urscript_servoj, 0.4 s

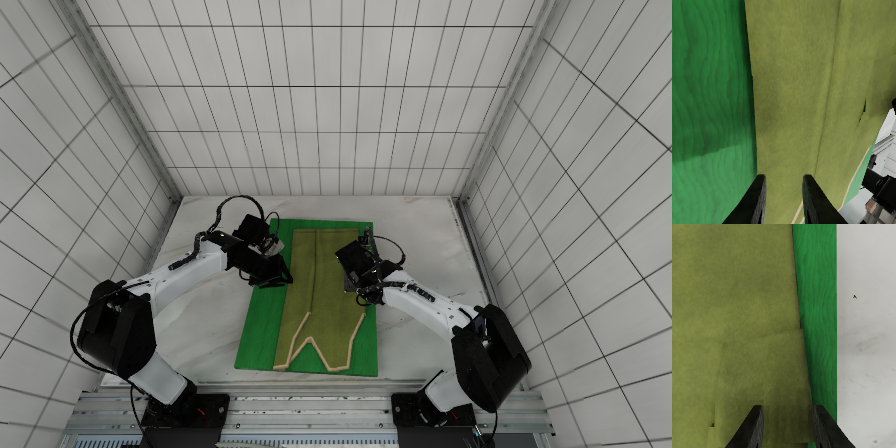R joints 37 85 57 -34 20 32, 317 -138 121, 55 -1 -83, 0 -100 1, 35. L joints -25 95 71 -46 27 -31, 296 77 133, 6 -53 -85, -1 -85 53, 27. Camera -108 -66 886, 63 0 -78, 0 -100 0
servoj([0.6511, 1.4893, 1.0016, -0.5928, 0.3544, 0.5532]) # right
rq_move(158) # right
servoj([-0.4440, 1.6513, 1.2313, -0.8071, 0.4676, -0.5386]) # left
rq_move(181) # left

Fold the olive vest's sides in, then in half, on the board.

servoj([0.6535, 1.4938, 1.0111, -0.6000, 0.3587, 0.5586]) # right
rq_move(156) # right
rq_move(184) # left
